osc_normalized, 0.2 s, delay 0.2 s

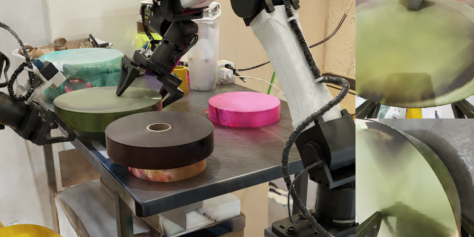R 474 -241 56, 17 56 -81, 2 -83 -56, 94. L 459 -63 28, 5 -86 -52, -100 -7 3, 94. Camera -459 160 350, 84 -44 -32, -48 -88 -3

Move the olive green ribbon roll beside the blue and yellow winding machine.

[0.009, 0.009, -0.012, 0.025, -0.001, 0.003, -1.00, -0.007, -0.006, -0.051, 0.000, 0.011, -0.003, -1.00]
